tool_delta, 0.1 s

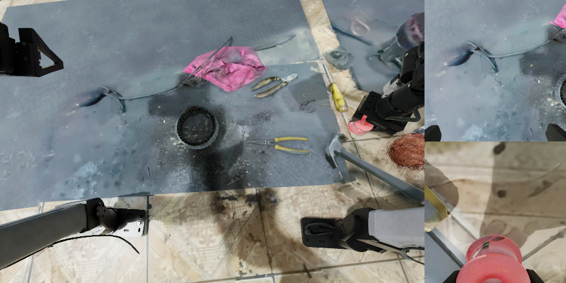R 412 520 238, 8 99 10, 82 -1 -57, 54. L -338 264 250, 3 88 47, 100 -2 -4, 92. Camera 569, -4 94 34, 100 4 0

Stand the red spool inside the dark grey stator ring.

R474457429504502477489 L500500500
